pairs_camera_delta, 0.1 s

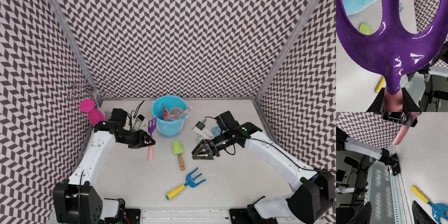R 110 176 672, -88 46 11, 11 -3 99, 58. L -75 141 741, 79 30 54, 61 -31 -73, 23. Camera 884, -1 -64 -77

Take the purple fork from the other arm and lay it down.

R: position x=-2 y=+18 z=+4 rotation rx=+3.9 ry=+0.5 rz=-8.0 grip=-1 | L: position x=-29 y=+27 z=+15 rotation rx=-3.5 ry=-7.9 rz=+4.6 grip=-23
